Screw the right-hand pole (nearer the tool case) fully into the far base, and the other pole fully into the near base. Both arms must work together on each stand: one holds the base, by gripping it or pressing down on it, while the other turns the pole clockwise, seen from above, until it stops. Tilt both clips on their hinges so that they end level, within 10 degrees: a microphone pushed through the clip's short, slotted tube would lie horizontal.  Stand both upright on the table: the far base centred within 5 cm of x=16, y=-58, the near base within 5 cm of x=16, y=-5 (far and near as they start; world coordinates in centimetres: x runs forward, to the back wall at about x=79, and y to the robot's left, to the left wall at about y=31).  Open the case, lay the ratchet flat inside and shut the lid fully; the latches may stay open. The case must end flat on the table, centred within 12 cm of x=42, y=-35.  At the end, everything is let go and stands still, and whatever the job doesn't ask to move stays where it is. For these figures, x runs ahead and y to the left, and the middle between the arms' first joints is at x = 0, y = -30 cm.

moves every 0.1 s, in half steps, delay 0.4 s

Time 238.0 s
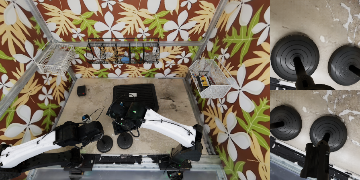C552 R480661309474596513592520534074 L442679307512594533590476536071

R506500481491494491500
R511500485493496493500
R513498488494498495500
R513498488494498495500
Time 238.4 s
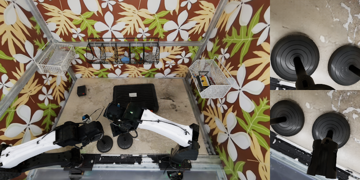C552 R478661307475596511591519538074 L442679307512594533590476536071

R513498488494498495500
R513498488494498495500
R513498488494500495500
R513498488494500495500
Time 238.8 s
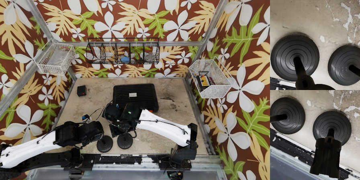C552 R477662306476597510590519539074 L442679307512594533590476536071

R513498488494500495500
R513498488494500495500
R513498488494500495500
R510498490495500496500
R505498494
R502500496
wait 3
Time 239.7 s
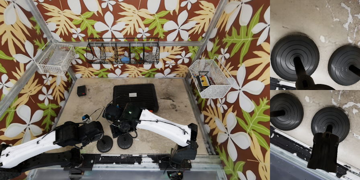C552 R479661305478597508590518539074 L442679307512594533590476536071

hold
L498500501500500500460
L498500501500500500460
L498500501500500500475
L498500501501500502493
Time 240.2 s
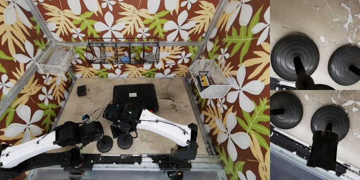C552 R479661305478597507590517540074 L442679307512594533590476536071

L497500500501500502493
L497500500501500502493
hold
hold
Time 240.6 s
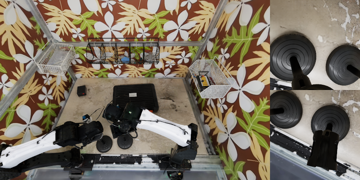C552 R479661305478597507590518540074 L442678307513593534590474536034

hold
L497500502
L497500502
L497500502
L497490502
L494482502
L486472508
L478464514
L464460526502496499490
L457458533502496496504
L449464542503498493500
L443468544504502495500
L462474533504508495500
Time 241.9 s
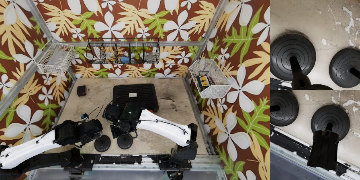C552 R479661305478597507590518539074 L439677308509594533590477538034

L469478532504512495500
L476482532505512494500
L482482533506510491500
L490486534510512490500
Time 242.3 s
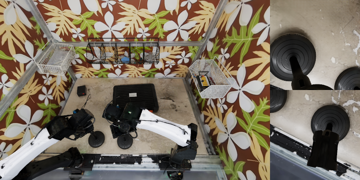C552 R479661305478597507590518539074 L428675315504594533585479548034

L496490532510512490500
L502492530511510492500
L508498524510512493500
L512502521509512491500
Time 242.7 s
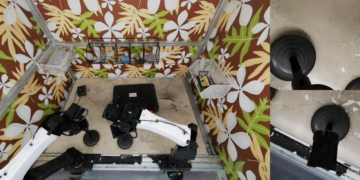C552 R479661305478597507590518539074 L420675318502595531585482550034

L511500519509510491500
L513498518509512491500
L516500515510514493500
L515502514509512491500
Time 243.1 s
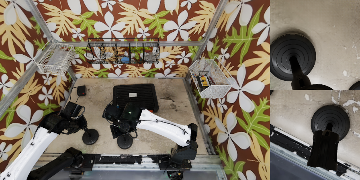C552 R479661305478597507590518539074 L418677320504595531586481548034

L517506513507514493500
L517508513504514492500
L517508513503516493500
L517510510503516493500
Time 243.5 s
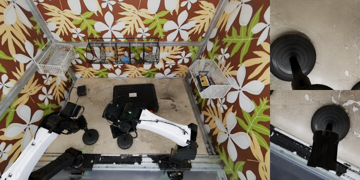C552 R479661305478597507590518539074 L418678321505595531587481545034

L516510508501514492500
L517510507500510493500
L516510505500508493500
L518510504498508494500
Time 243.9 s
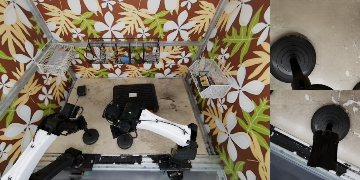C552 R479661305478597507590518539074 L417678321506594534589480541034

L516510505498506494500
L515510504498506494500
L515510504498506494500
L515510504498506494500
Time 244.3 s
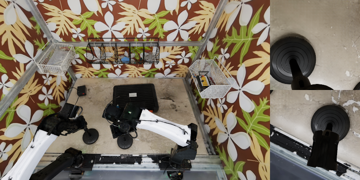C552 R479661305478597507590518539074 L417678321507594534590479538034

R500510503498502494500 L516510505493506490500
R497520507496504488500 L515512507489506488500
R497532510492506481500 L515512507483506483500
R499540513491510477500 L516512505476506480500
R503546515490510475500 L518514502470508479500
R507546513490510475500 L519514499466510477500
R508544511492510479500 L516514495465510476500
R509538513494510485500 L517514493468510476500
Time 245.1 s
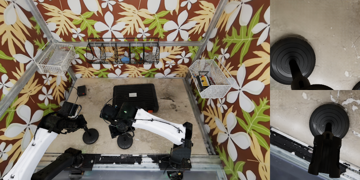C552 R477665305484599505591513538074 L417678323509594532589478540034

R510528510496508491500 L517514490473510480500
R511524509497506492500 L517512490476510480500
R512528506497506492500 L516512491477508482500
R511532505498506494500 L512510496478506484500
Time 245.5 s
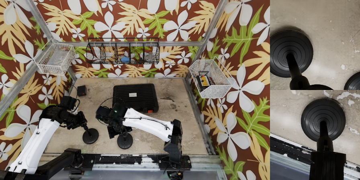C552 R476672306495600501593505535074 L416678325516597519587477543034

R509530506498504494500 L514510495482506486500
R509526506499504496500 L512510496481506484500
R507524507 L512512496478506484500
R509524506 L512510496481506484500
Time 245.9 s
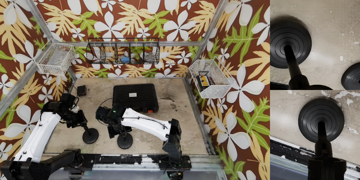C552 R476674307497600500594503534074 L417679325523597509586476545034

R509518506 L510508497481506484500
R509510506 L509506496482506486500
R511508505 L509502499486504488500
R514508505 L509502499493504490500
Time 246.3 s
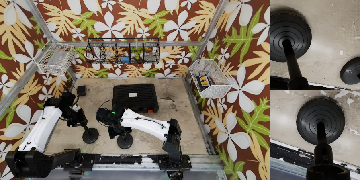C552 R476678307498600500594502534074 L417681325527596500585476546034

R514506505 L509500499497504492500
R514506505 L509500499498502494500
R514506505 L509500499497502492500
R514506505 L509500499495502494500
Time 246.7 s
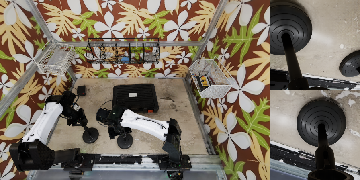C552 R476679307498600500594502534074 L417681325531595493585476547034

R514506505 L509500499495502494500
R514506505 L509500499496502495500
R514506505 L509500499498500494500
R511502505 L509500499498500494500
R507498503 L509500499496500495500
R506496501 L509500499496502495500
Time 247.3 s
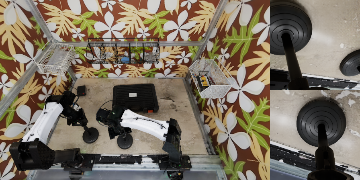C552 R476679307498600500594502534074 L417681325532595492585475547034

R504496499 L509500499498500494500
R504496499 L507500500496500495500
R503496500 L507500500496500495500
R503496500 L507500500498500494500
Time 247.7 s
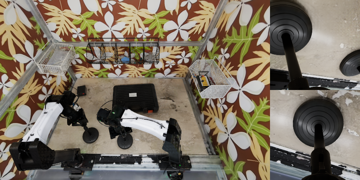C552 R477680307499600499595501532074 L417681325532595492585475547034

R503496500 L507500500496500495500
R503496500 L507500500496500495500
R503496500 L509500499496500495500
R503496500 L507500500498500494500
R503496500 L507500500496500495500
R503496500 L507500500496500495500
R503496500 L509500499496500495500
R503496500 L507500500496500495500
R503496500 L507500500498500494500
L507500500496500495500
L507500500496500495500
L509500499496500495500
R501498502500500500460 L509498499497500492500
R501498502500500500460 L512494499499500491500
R500498503500500500472 L513492498499500491500
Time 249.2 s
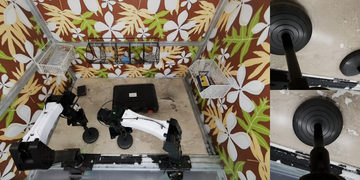C552 R477680307499600499595501532074 L417681325532595492585475547034

R498498501500500500491 L516490498499500488500
R498498501501500502492 L516490498499500488540
R498498501501500502492 L516490498499500488540
L516490498497500490525
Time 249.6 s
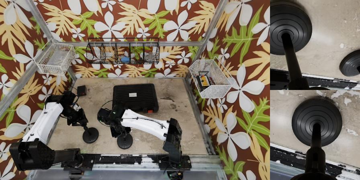C552 R477680307499600499595501532037 L417681325532595492585475547034

L513490498499500491500
L513490498499500491500
L513490498499500491500
L513490498499500491500
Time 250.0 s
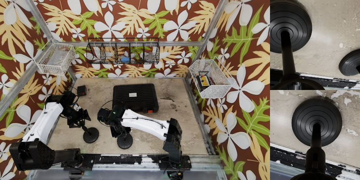C552 R477680307499600499595501532036 L417681325532594492585475547073

L513490498499500491500
L513490498499500491500
L512492499500500493500
R500488500 L504482499509500496500
R503478500 L497472500518500502500
R510470503 L492454499532498504500
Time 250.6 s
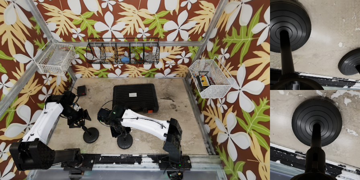C552 R477680307499600499595501532036 L418681325533594492584474547074

R518462504 L486442498542498507500
R536462506501498502490 L484428499549496509500
R553460509 L482424498551496510500
R573468509501494502490 L483424500550496511500
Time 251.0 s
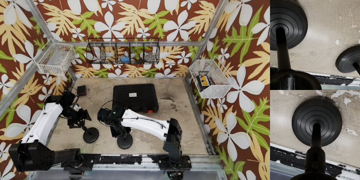C552 R477679307499600499595501532036 L418680324535594495584471546074

R589482510500492500490 L483428500547494510500
R571494506498490497490 L485446503533496508500
R566500506499488498490 L486456505527496507500
R566502506499488498490 L486460508525496507500
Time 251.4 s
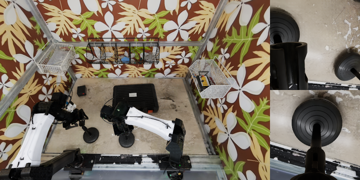C552 R482675309498600500595502530036 L417669323533593518584463540074

R563502509500488500490 L489462508525498507500
R567496511501488502490 L490468510522498506500
R571496510501486502490 L491478509516498505500
R566500509500488500490 L491486511511498505500
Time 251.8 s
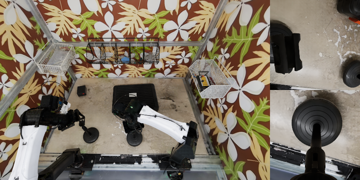C552 R496673310499600500595501531036 L416661321531589532584458535074

R569500510500486500490 L492488513511498505500
R571502510499486498490 L492488513511498505500
R567504508499486498490 L492488513511498505500
R570502508499484498490 L492488513509498506500
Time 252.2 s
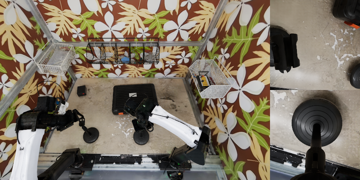C552 R508673312498600500595501532036 L416658320530588538584457533074

R572500507497482500490 L492488513511498505500
R566502506496484498490 L492488513511498505500
R569502507496482498490 L494488512510498503500
R572502505496482498490 L494490512510500503500
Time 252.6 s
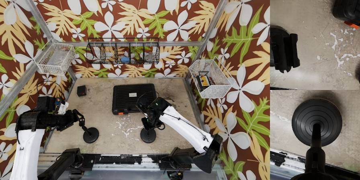C552 R521673314498600502595501532036 L416658320530588538584457533074

R561502505497482500490 L494490512510500503500
R558502505497482500490 L494490512510500503500
R552504504496480501490 L495490514510500503500
R542504504496482501490 L497490512510500503500
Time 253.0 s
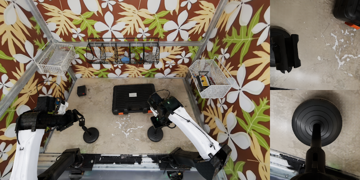C552 R534673316499600502594500533036 L416658320529588538584458533074

R535508504496482501490 L497490512508500504500
R527512503497482502490 L495490511508500504500
R517512503495484504490 L495490511507498503500
R509514506497488502490 L495490511507498503500
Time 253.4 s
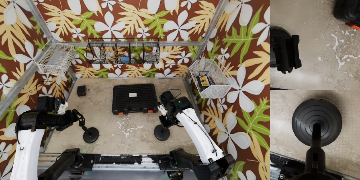C552 R545673318500600502594499534036 L416658321529588538584458533074

R501516509500490503490 L497492510507500503500
R499516508500494503490 L497492510507500503500
R497516510501498504490 L497492510507500503500
R494514509501500504490 L497492510507500503500
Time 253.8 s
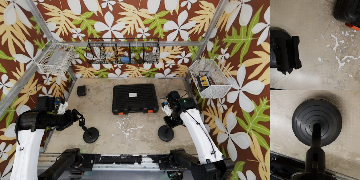C552 R551674317501600500593499537036 L415658321529588539584458533074

R494514509 L497492510507500503500
R493512507501504504490 L497492510507500503500
R493512507501508504490 L497492510507500503500
R493510507501510504490 L497492510507500503500
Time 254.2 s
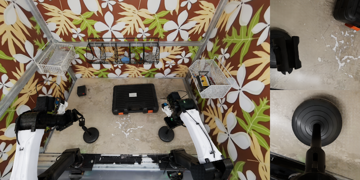C552 R552677317501600500592499538036 L415658321529588539584458533074

R493510507498512504490 L497492510507500503500
R493506507498508504490 L499494508
R494506509498506504490 L499498506
R494506509 L500498503
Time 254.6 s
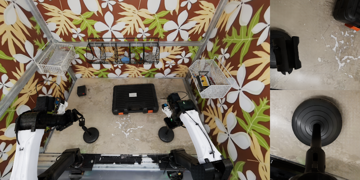C552 R552679317501600500593499536036 L415657321529587539584458533074

R491504509
R491504509
R491504509
R491504509
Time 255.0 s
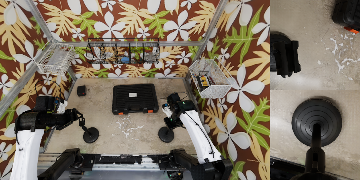C552 R552679317501600500594499533036 L415657322528587541585458532074

R491504509
R491504509
R491504509
R493504507
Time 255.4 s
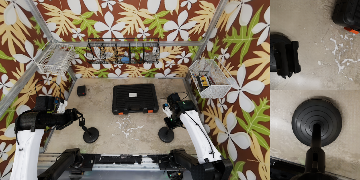C552 R552679317501600500595499532036 L415657322527587541585458532074

R493504507
R493504507
R493504507
R494504505504500505490 L498510501491500504500
R494506505507500507490 L496520505483500507500
R494506502514500509490 L493532507472500513500
R496506501520498510490 L488542511463500517500
R494508499524498512490 L486552508456500522500
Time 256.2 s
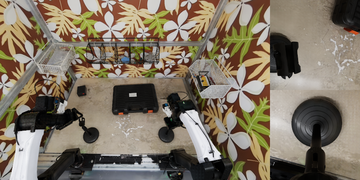C552 R552679317501600500595499532036 L415657322527587542585458532074

R496508501525496511490 L484554505453500524500
R496508501528496512490 L482554498452498525500
R494508499528494512490 L480548497453498527500
R494508499528494512490 L481548491458498523500
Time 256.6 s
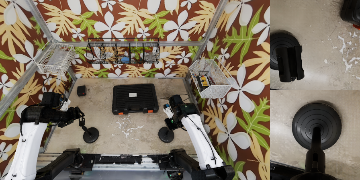C552 R552680317498600507595499530036 L415661325523592531588467534074

R494508499525494511490 L482548488461498521500
R493508500525492511490 L484546482470498517500
R494506502524492510490 L486544478475498513500
R494506505519492509490 L490538475480498510500
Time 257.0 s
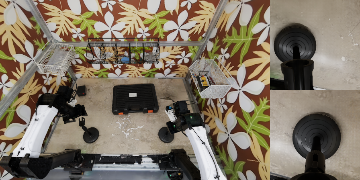C552 R552680316493597523596500529036 L414669329513599510591484538074

R492506503515490507490 L492534479485498506500
R492504503514490505490 L494532482486498505500
R491504501514490505490 L494532482488498504500
R491504501514492505490 L494528482490498503500
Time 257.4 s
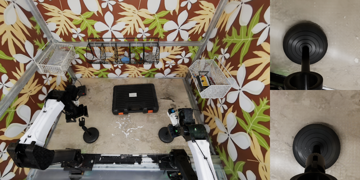C552 R553680315489592537596500528036 L413675330506600499592495539074

R491504501514492505490 L494528482490500503500
R491506501514492505490 L496528481490500503500
R493504500511492505490 L496526481491500504500
R492504503508492504490 L496520481491498504500
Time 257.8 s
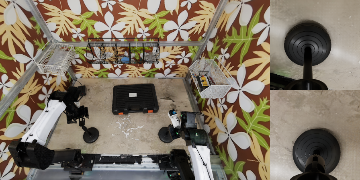C552 R553681315487589543596500529036 L413678329505600497592496539074

R492504503504492502490 L494514482492498503500
R492504503502492503490 L494510482492498503500
R491504501501492502490 L493510480490498503500
R491504501501492502490 L494510477490498503500
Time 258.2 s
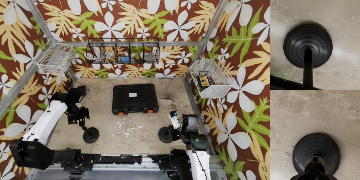C552 R553681314486586548596500529036 L413681329505600497592497539074

R491504501501492502490 L494510477490498503500
R494504502501494502490 L494510477490498503500
R494504502501494502490 L494510477490498503500
R492504503501492502490 L494510477490498503500
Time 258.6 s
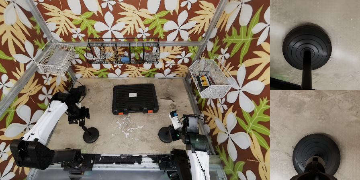C552 R553681315485586549596500529036 L413681330505600497592497539074

R491504501501492502490 L493508480491498501500
R491504501501492502490 L495504484492500503500
R491504501501492502490 L498500487
R492504503501492502490 L497500490
R492504503501492502490 L497500490
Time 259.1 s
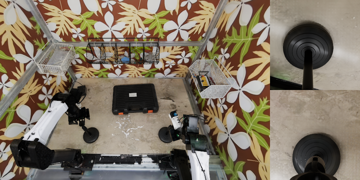C552 R553681315485586549596500529036 L413682329505600496592498539074

R494504502501494502490 L497500490
R493504500 L497500490
R493504500 L497500490
R493504500 L497500490
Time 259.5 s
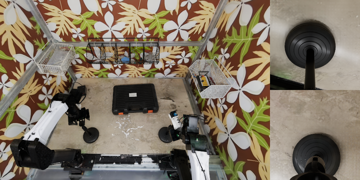C552 R553681315485586549596500530036 L412682328504600495592499539074

R496504501 L497500490
R496504501 L499500491
R496504501 L500500493
R493504500 L499500496
R493504500
R496504501
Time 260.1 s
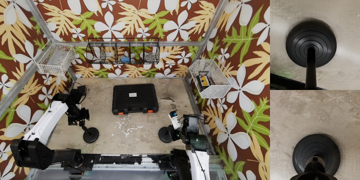C552 R553681315485586549595500530036 L412682328503600494592499539074

R496504501
R496504501
R493504500
R493504500
R493504500
R495500504 L500500500500500500488
R495498506504496502490 L499500498502500499488
R495496506506496501490 L497500500502500499481
R494494509507496503490 L497500500502500499487
